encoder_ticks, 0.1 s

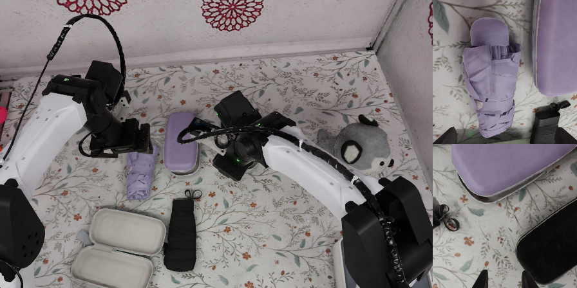R joints 28 109 81 -44 -7 -25, 370 -81 103, 26 26 -93, 81 -58 6, 29. L joints -18 126 111 -70 13 -13, 412 133 110, 1 -24 -97, -9 -97 23, 86. Camera 21 -40 833, 48 -3 -88, -8 -100 -1
2363,3284,2975,1553,1968,1764,29,1849,3484,3314,1247,2196,1896,86

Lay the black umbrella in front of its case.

2396,3250,2999,1498,1981,1629,35,1847,3500,3318,1230,2188,1895,86
